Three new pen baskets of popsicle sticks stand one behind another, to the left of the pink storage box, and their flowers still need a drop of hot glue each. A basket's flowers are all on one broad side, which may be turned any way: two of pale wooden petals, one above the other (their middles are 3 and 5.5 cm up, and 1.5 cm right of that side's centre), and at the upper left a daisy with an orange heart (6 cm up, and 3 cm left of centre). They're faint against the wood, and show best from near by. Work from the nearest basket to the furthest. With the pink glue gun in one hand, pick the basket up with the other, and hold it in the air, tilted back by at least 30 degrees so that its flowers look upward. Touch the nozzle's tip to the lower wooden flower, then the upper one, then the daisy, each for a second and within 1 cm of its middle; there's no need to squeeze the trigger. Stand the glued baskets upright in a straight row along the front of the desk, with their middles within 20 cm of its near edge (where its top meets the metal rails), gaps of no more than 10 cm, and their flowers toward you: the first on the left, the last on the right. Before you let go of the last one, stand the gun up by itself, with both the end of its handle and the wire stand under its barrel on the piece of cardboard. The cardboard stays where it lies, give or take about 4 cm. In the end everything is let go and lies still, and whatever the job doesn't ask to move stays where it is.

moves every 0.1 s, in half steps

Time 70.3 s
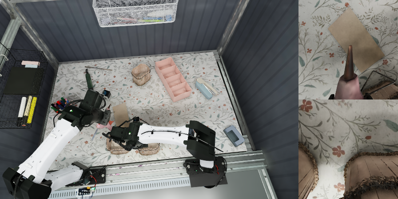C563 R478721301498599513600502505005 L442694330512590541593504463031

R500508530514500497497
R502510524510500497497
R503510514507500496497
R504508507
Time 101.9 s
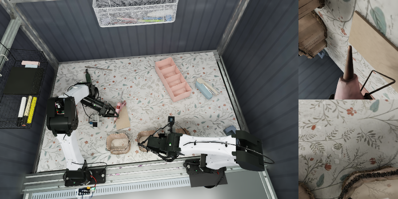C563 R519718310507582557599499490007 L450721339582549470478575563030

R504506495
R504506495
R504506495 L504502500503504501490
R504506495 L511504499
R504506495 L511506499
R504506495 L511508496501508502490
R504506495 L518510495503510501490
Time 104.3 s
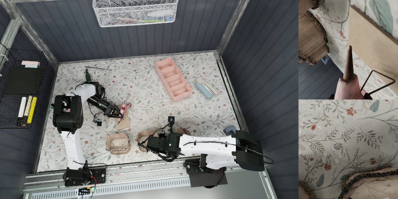C563 R519718310507582557599499490007 L456724338580548464484575564030

R504506495 L504526495504506500490
R504506495 L504526495504506500490
R504506495 L503526494503506501490
R504506495 L503530494
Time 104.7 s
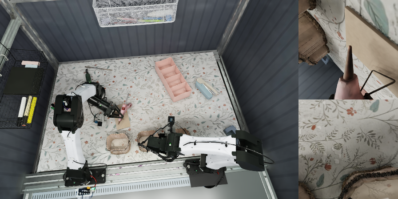C563 R519718310507582557599499490007 L456725338580548464485574565030

R504506495 L503532494
R504506495 L500500500500500500490
R504506495
R504506495
R503506496
R504506495 L503502498500502500517
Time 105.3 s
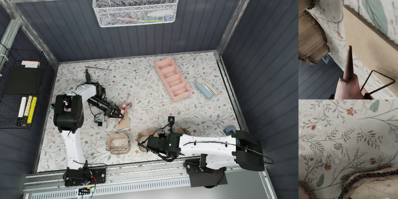C563 R519718310507582557599499490007 L457725339581547464486574565030

R504506495 L503502498500502500517
R504506495 L501502497500500500515
R504506495
R504506495 L501504497
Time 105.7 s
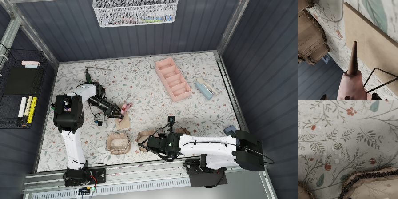C563 R519718310507582557599499490007 L457725339581547464486574566045

R504506495 L501502497
R504506495 L491498500
R504506495 L484494504
R504506495 L471486509
R504506495 L459478516
R504506495 L452476520
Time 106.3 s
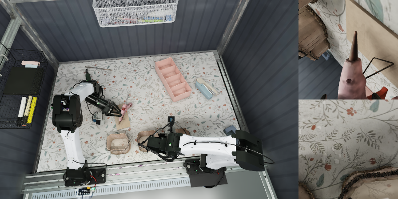C563 R519718310507582557599499490007 L454722341582546466486574565045

R504506495 L452482513
R504506495 L462490501497508504500
R504506495 L468494495496508505500
R504506495 L479500491496508505500
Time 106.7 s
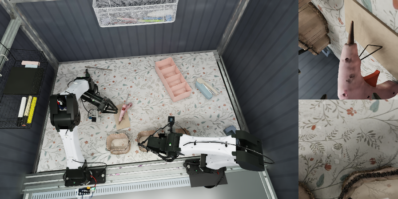C563 R519718310507582557599499490007 L449719344582546467485574566045

R504506495 L483504491497508504500
R504506495 L489508492498508505500
R504506495 L490510494500506504500
R504506495 L488510495500506504500
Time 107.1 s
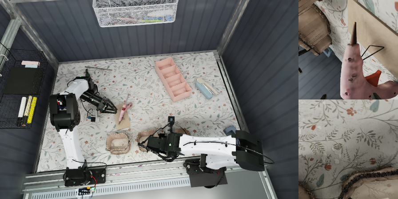C563 R519718310507582557599499490007 L448718343582546465486575565045

R504506495 L491510496500506504500
R504506495 L491508496
R504506495 L494506497
R504506495 L496502497
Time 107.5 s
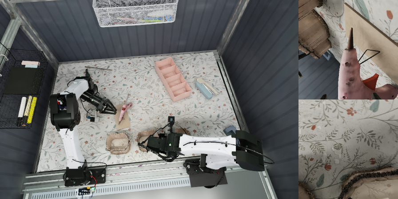C563 R519718310507582557599499490007 L447719343580547464486574566045

R504506495
R504506495
R504506495
R504506495 L497488495513508502510
R504506495 L496480489530516504510
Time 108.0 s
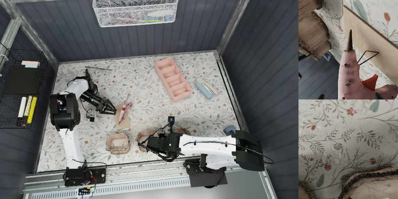C563 R519718310507582557599499490007 L447720343580548463487574566050

R504506495 L491462480553530509506
R504506495 L490444474577542514500
R504506495 L487430477597552517500
R504506495 L490432478605560519500
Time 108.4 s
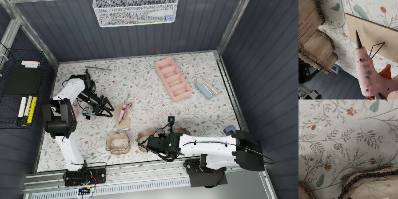C563 R519718310507582557599499490007 L444711338570563466498549587055

R504506495 L490446483606566521500
R504506495 L488458486605568524500
R504506495 L490470494603572525500
R504506495 L494476501601574526500
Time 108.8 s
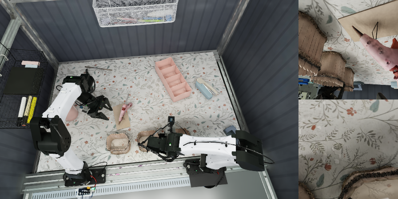C563 R519718310507582557599499490007 L443703332553582479527508596055

R504506495 L500486512600578527500
R504506495 L505492520598582528500
R504506495 L510502531596584529500
R504506495 L514506538595588527500
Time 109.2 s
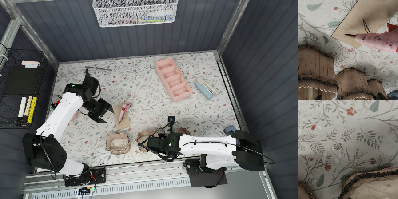C563 R519718310507582557599499490007 L444703329537593493563480575055

R504506495 L521512546593590528500
R504506495 L525514553593592528500
R504506495 L530514559594592530500
R504506495 L535512563594592530500
